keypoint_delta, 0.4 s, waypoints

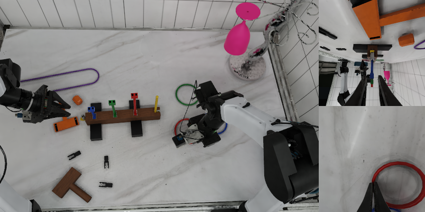R 174 826 259, -22 96 -15, -44 4 90, 6. L -246 742 323, 73 68 5, -11 4 99, 23. Camera 849, 6 90 42, 100 -6 0

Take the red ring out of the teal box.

R497510488501496488506498477 L500500500500500504501500495
